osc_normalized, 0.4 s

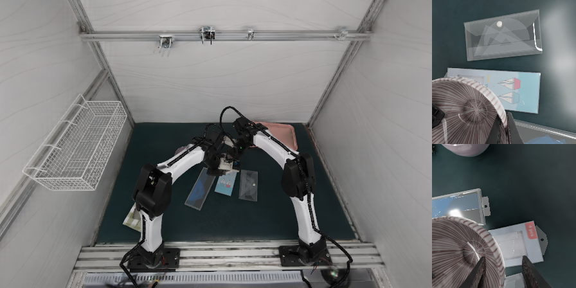R 427 -18 110, 9 44 -89, 85 -50 -16, 40. L 332 16 113, 3 -46 -89, -95 25 -16, 5. Camera -125 60 886, 63 -1 -77, -1 -100 0

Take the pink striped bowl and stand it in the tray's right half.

[0.003, -0.001, 0.005, -0.002, -0.007, 0.000, 0.14, 0.000, 0.000, 0.000, 0.000, 0.000, 0.000, 1.00]
